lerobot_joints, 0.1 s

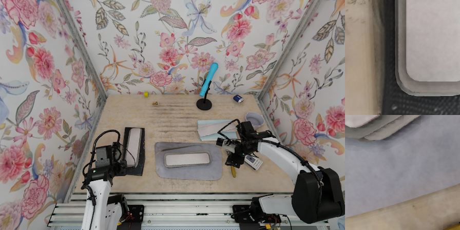R joints 11 78 49 -50 -14 -53, 242 -217 80, 14 27 -95, 90 -43 1, 79. L joints 13 41 29 -49 5 9, 190 328 93, 50 1 -87, 3 -100 0, 39. Camera -124 67 863, 64 1 -77, 0 -100 -1
{"right_j1.pos": 10.8, "right_j2.pos": 78.1, "right_j3.pos": 49.3, "right_j4.pos": -50.3, "right_j5.pos": -13.7, "right_j6.pos": -52.8, "right_grip.pos": 86, "left_j1.pos": 12.5, "left_j2.pos": 41.0, "left_j3.pos": 29.4, "left_j4.pos": -49.2, "left_j5.pos": 5.5, "left_j6.pos": 9.4, "left_grip.pos": 43}

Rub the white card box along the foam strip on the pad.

{"right_j1.pos": -12.4, "right_j2.pos": 74.4, "right_j3.pos": 43.5, "right_j4.pos": -47.1, "right_j5.pos": -25.0, "right_j6.pos": -66.7, "right_grip.pos": 92, "left_j1.pos": 12.5, "left_j2.pos": 41.0, "left_j3.pos": 29.4, "left_j4.pos": -49.2, "left_j5.pos": 5.5, "left_j6.pos": 9.4, "left_grip.pos": 43}
